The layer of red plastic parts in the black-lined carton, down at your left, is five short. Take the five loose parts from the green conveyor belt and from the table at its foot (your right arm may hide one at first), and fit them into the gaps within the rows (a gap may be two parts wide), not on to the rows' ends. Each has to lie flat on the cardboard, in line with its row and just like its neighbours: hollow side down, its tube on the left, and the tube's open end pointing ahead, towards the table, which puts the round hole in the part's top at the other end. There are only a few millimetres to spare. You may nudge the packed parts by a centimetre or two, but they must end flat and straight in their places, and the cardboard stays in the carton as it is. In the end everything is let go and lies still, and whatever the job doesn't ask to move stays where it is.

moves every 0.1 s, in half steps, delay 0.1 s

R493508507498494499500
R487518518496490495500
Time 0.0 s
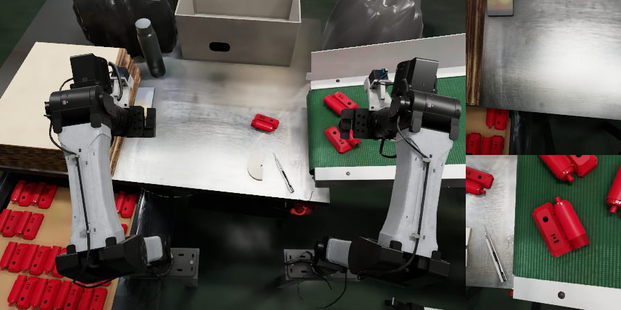C562 R577645343500588547600502498095 L439645344501589545600500499095

R469540539491476492500
R457558558487466487500
R446578579483454485500
R440586590483446482500
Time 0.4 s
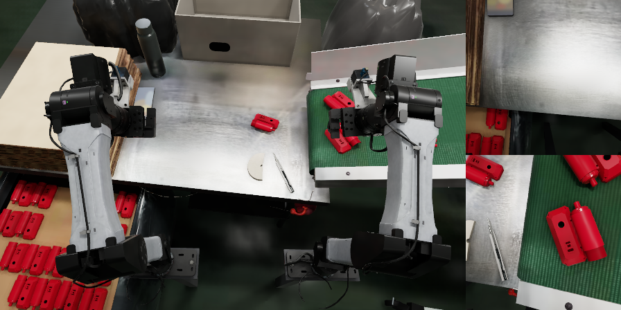C562 R571651348496591542599499511095 L439645344501589545600500499095

R435588596486442482500
R433588597486438482500
R433584597488436485500
R430578600491434488500
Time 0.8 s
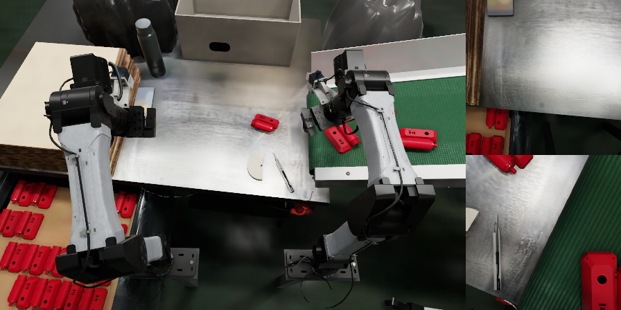C562 R559670364492597525589495545095 L439645344501589545600500499095

R429574602494432491500
R427574598493430493500
R424578596490430496500
R421582590488428500500
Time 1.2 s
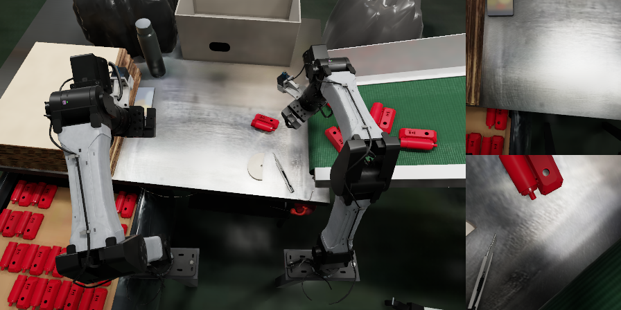C562 R548684382491598517570494571095 L439645344501589545600500499095

R425578571485434502500
R431572554483438504500
R448554527483450504500
R461540506483462504500
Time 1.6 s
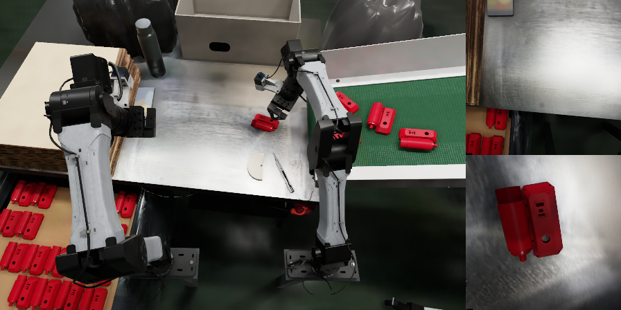C562 R539695397487598513548495588095 L439645344501589545600500499095

R477522484483476504500
R485510474485484502500
R490508470485490502500
R490508475486494503500
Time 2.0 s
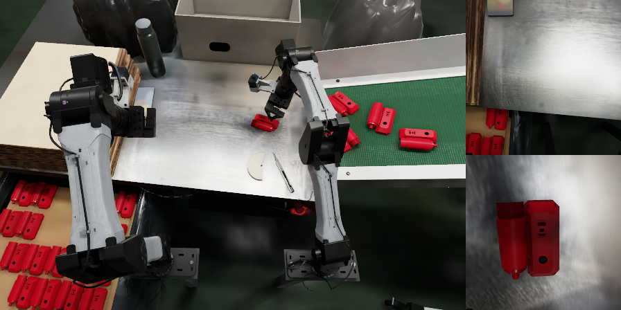C562 R537697399486599510538496593095 L439645344501589545600500499095

R490514478486496503500
R490516478486496503500
R490514482489498503500
R493508489494498501500
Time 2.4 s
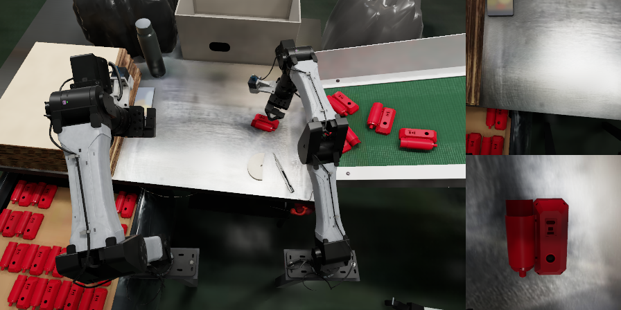C562 R536699397485599504536501593095 L439645344501589545600500499095

R494500494
hold
hold
R502492504
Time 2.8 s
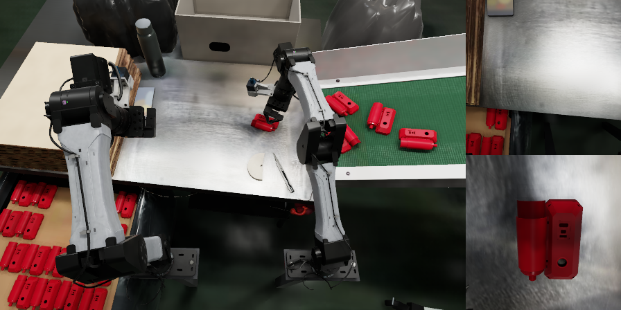C562 R535700396485599502535504594095 L439645344501589545600500499095

R502490504
R501490506
R502488504
R501482506
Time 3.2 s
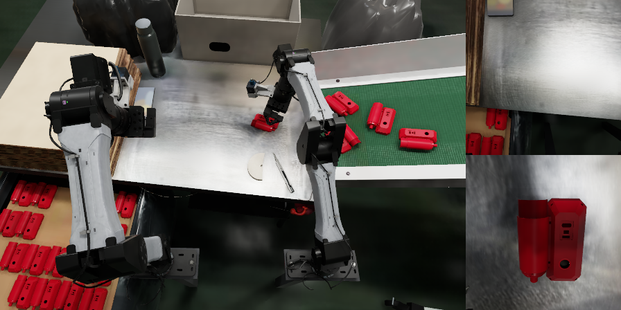C562 R535701395485599501535504594095 L439645344501589545600500499095

R502482504
R502484504
R502488501
R502494501
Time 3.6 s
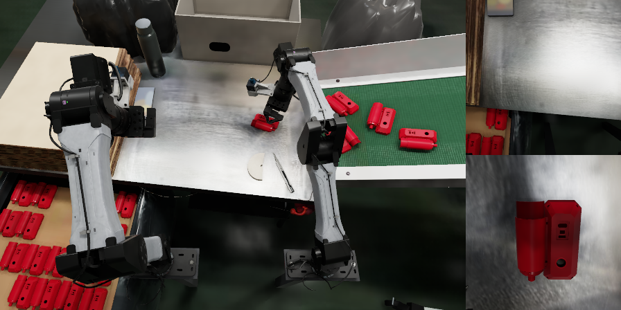C562 R535699396484599503535502594095 L439645344501589545600500499095

hold
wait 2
R498516503
R494530506
R489560510
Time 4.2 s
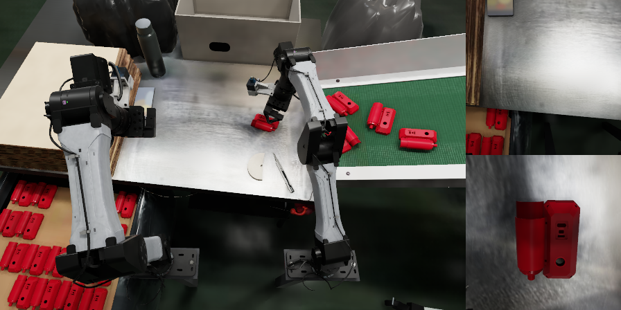C562 R535700396485599503535503594095 L439645344501589545600500499095

R484574514
R482574517
R479566518
R482560517
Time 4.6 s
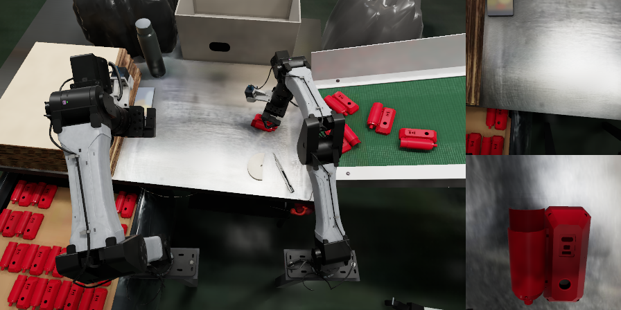C562 R534709397484599503534503594095 L439645344501589545600500499095

R485558512
R489554510
R491552504
R493552500496504500500
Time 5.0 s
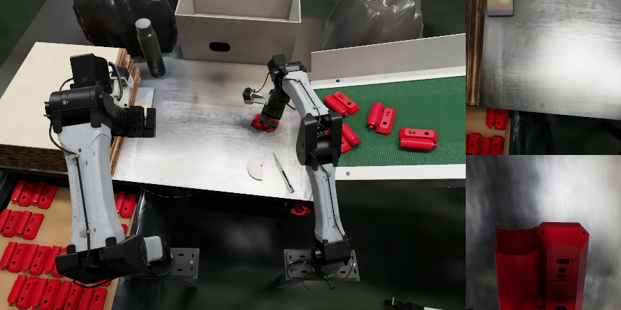C562 R532713399484599505534501594095 L439645344501589545600500499095

R492556497494504499500
R493554496494504499500
R492556495492502497500
R493560493492502497500
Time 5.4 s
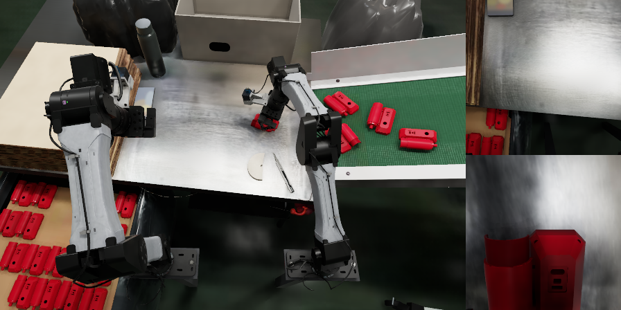C562 R532715400484598507535499594095 L439645344501589545600500499095

R494554491492502497500
R496554491489502498500
R497550489489502498500
R496548491489502498500
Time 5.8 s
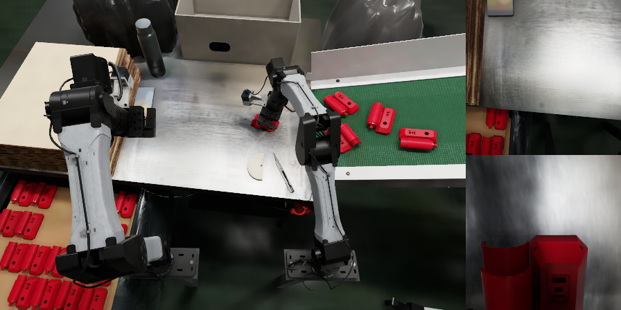C562 R531716400483598507535499594095 L439645344501589545600500499095

R496548491489502498500
R496548491489502498500
R498542492492500497500
R496526495
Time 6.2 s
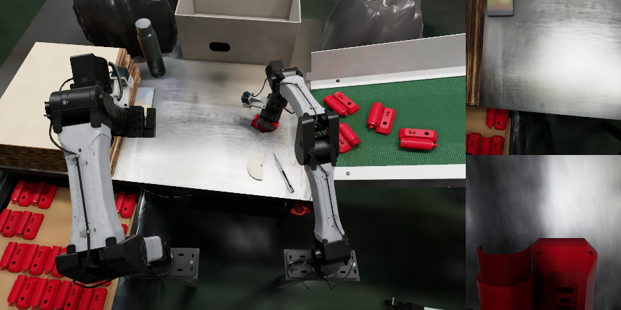C562 R531721398484599503536503593095 L439645344501589545600500499095

R497506501
R498504499
R501504498
R501504498
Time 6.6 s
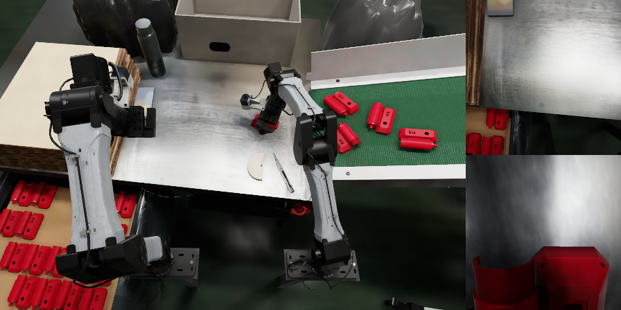C562 R531721399484599504536502593095 L439645344501589545600500499095

R502504497
R502504497
R502504497
R502504497
R502504497
R502504497
R502504497
R502502497498500499487
R502500497498500499487
R504498498498500499467
R503498499498500499474
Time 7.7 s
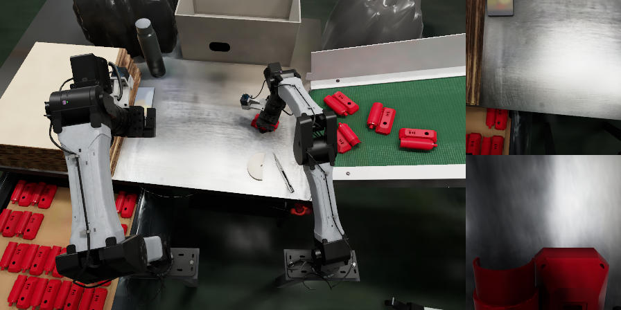C562 R531721399484599504536502593076 L439645344501589545600500499095

R503498499500500500487
R503498499500500500487
R503498499500500500487
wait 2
R503486499
R503474499
R498442496498504499490
R494410494500506500490
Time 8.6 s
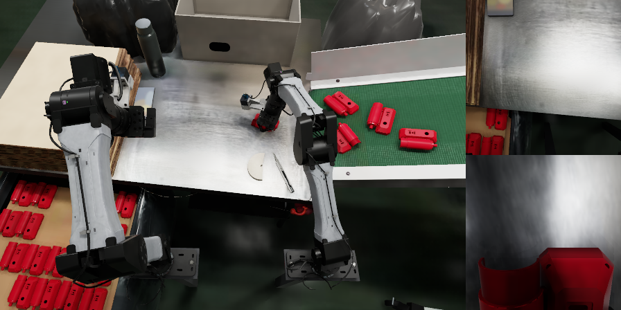C562 R531721398484599503536503593070 L439645344501589545600500499095

R464408475501528498490
R435428445498546496490
R410446421495564497490
R395440430506574499490
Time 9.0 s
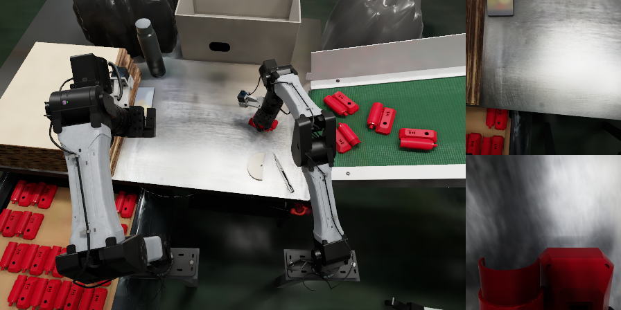C562 R526716392488599499547507588070 L439645344501589545600500499095

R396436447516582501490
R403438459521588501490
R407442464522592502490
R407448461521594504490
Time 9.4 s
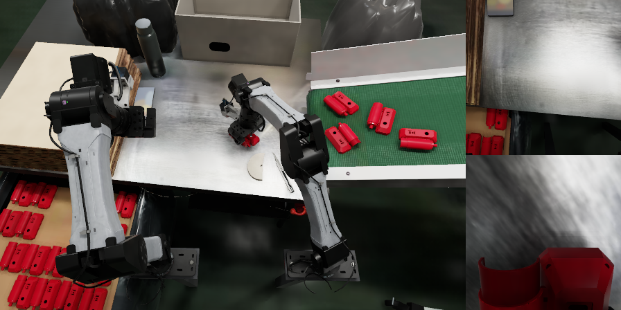C562 R508714377493600500573505568064 L439645344501589545600500499095

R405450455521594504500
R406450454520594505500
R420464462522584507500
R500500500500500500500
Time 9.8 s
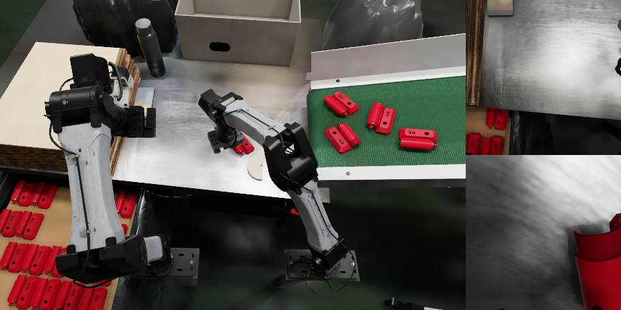C562 R490714364499600507595499531056 L439645344501589545600500499095

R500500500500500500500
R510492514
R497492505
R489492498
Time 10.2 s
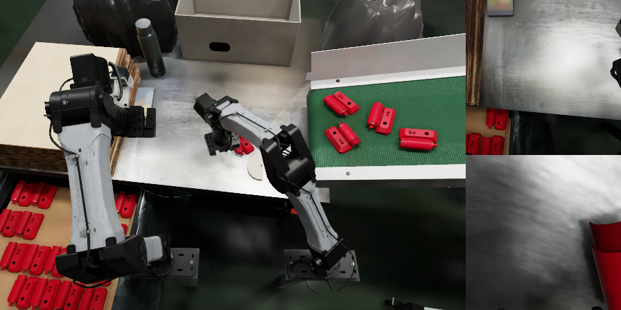C562 R491715364498600506595500531056 L439645344501589545600500499095

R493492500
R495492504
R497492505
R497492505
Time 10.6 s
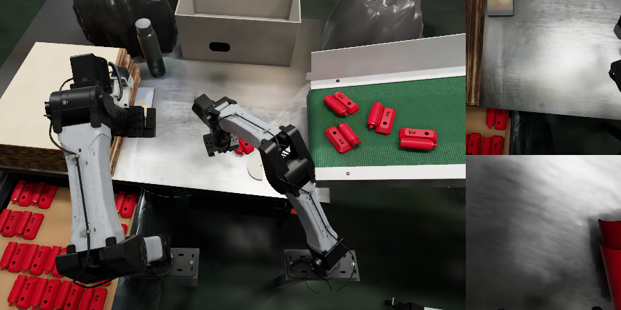C562 R490715363498600506595500531056 L439645344501589545600500499095

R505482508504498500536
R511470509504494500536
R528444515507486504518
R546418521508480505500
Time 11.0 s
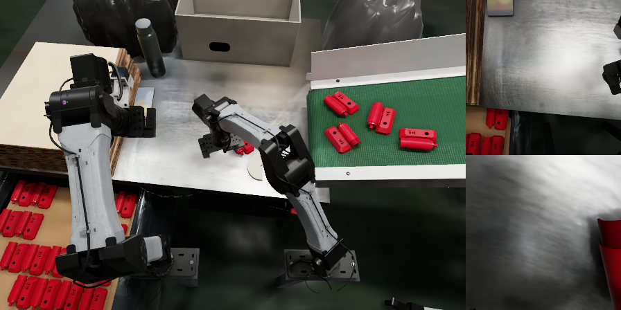C562 R491715363499600506594499533092 L439645344501589545600500499095

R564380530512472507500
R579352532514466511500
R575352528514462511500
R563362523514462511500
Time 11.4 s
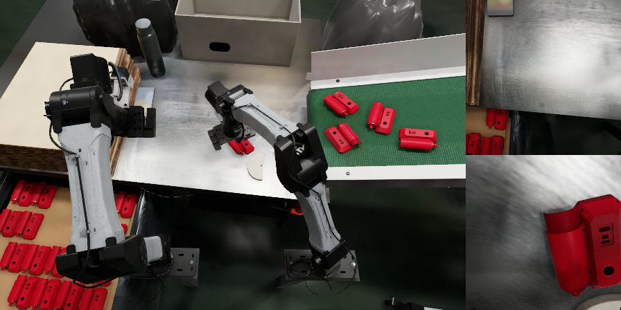C562 R502701369496599509590500543092 L439645344501589545600500499095

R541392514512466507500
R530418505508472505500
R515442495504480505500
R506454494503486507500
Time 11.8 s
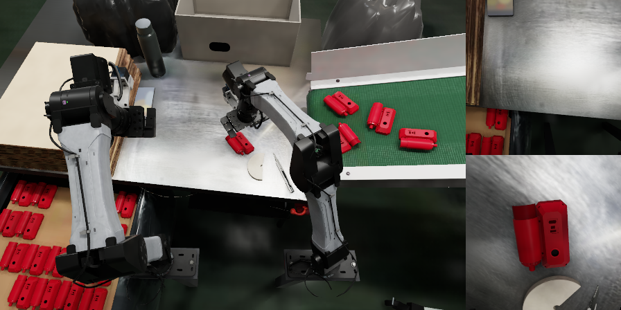C562 R508691372494599512585499552092 L439645344501589545600500499095

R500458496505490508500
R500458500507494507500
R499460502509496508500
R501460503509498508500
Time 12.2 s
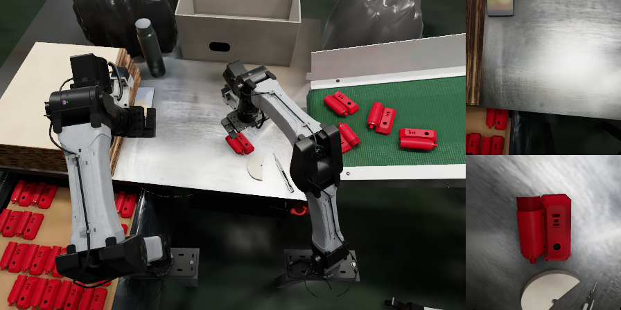C562 R509690371494599510583499556092 L439645344501589545600500499094

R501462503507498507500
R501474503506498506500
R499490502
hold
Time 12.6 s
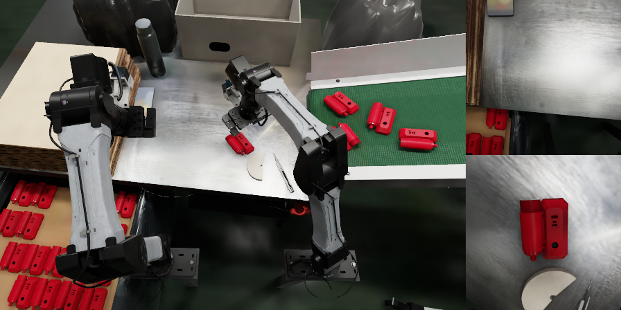C562 R509685371490599514582500557092 L439645344501589545600500499094

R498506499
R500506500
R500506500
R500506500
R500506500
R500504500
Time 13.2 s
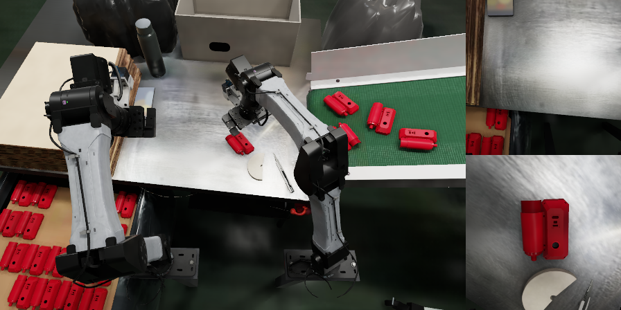C562 R509685371490599513582500557092 L439645344501589545600500499094

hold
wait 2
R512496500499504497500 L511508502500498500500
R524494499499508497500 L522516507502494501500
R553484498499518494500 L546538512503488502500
